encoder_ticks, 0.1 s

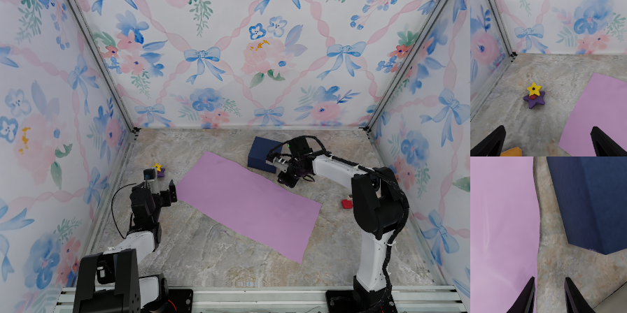R joints 20 117 82 -30 -10 -36, 434 -110 46, 32 30 -90, 83 -54 12, 31. L joints 9 71 16 37 3 3, 352 351 127, 95 10 -31, 9 -100 -3, 92. Camera -123 75 874, 63 0 -78, 1 -100 0
2280,3379,2977,1707,1933,1643,31,2146,2856,2229,2472,2082,2079,92

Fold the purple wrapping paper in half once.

2286,3403,3005,1671,1917,1619,30,2148,2843,2247,2464,2090,2083,92
